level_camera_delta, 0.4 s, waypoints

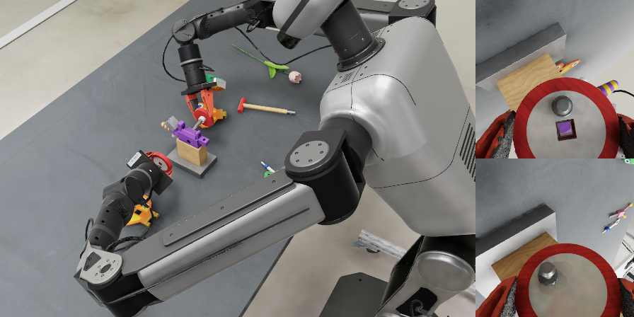R -99 865 950, 24 72 -65, 63 -63 -46, 59. L -197 874 781, 17 51 84, -72 -52 46, 60. Camera 983, 0 74 67, 100 0 0

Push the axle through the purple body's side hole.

R500502497499500499459 L500500500500500500459
